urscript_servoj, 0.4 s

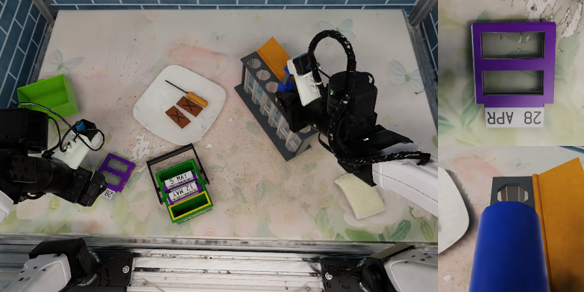R joints 22 81 38 15 -9 -4, 369 -126 151, 74 47 -48, 53 -85 -1, 25. L joints 6 55 40 -62 7 26, 177 304 105, 23 -9 -97, -37 -93 0, 81. Camera 14 -2 709, 38 3 -93, 3 -100 -3
servoj([0.3908, 1.4172, 0.6589, 0.2580, -0.1515, -0.0718]) # right
rq_move(186) # right
servoj([0.1026, 0.9541, 0.6901, -1.0735, 0.1226, 0.4592]) # left
rq_move(29) # left

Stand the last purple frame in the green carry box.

rq_move(187) # right
servoj([0.1200, 0.9519, 0.4723, -0.8058, 0.1346, 0.4705]) # left
rq_move(28) # left
